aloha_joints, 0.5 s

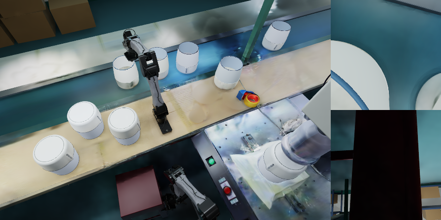R joints 103 204 84 47 -48 116, -176 -108 297, -76 3 -65, -9 -99 6, 53. L joints 95 114 108 -59 1 -11, -36 789 874, -1 41 -91, 97 23 9, 19. Camera -232 -342 1816, 21 54 -82, 93 -38 -1
[1.650, 1.992, 1.877, -1.024, 0.024, -0.184, 0.21, 1.796, 3.566, 1.465, 0.814, -0.837, 2.017, 0.58]

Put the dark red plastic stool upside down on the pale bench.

[1.649, 1.979, 1.903, -1.071, 0.028, -0.188, 0.54, 1.766, 3.578, 1.471, 0.657, -0.816, 2.044, 0.99]
